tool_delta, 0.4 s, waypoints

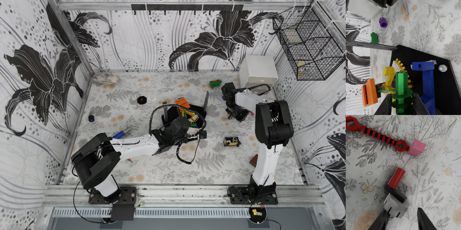R 353 867 511, 47 87 11, 58 -21 -78, 41. L 68 786 414, 48 60 64, 0 73 -69, 26. Camera 903, -1 86 52, 100 1 0

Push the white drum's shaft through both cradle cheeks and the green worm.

R501503497519480433501 L500501500500500500474
